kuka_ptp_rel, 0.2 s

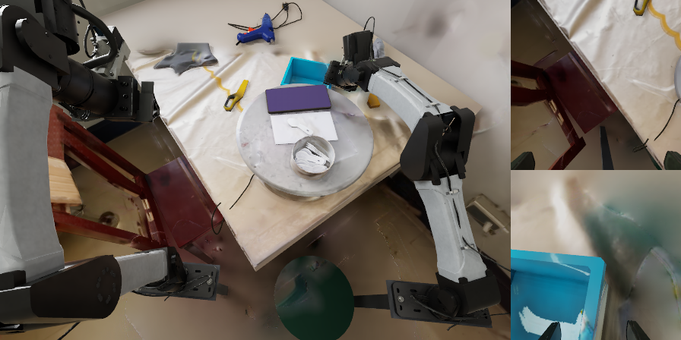R joints 19 155 142 -32 5 27, 651 -98 65, 70 16 -70, -6 -96 -28, 47. L joints 14 77 99 -85 5 10, 271 361 305, 47 2 -88, 4 -100 0, 92. Camera -29 85 658, 46 7 -88, 9 -100 -4

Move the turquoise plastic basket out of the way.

R: PTP_REL {A1 0.06, A2 -0.67, A3 -1.76, A4 1.37, A5 -0.10, A6 -0.01}
R: GRIP(2.2)
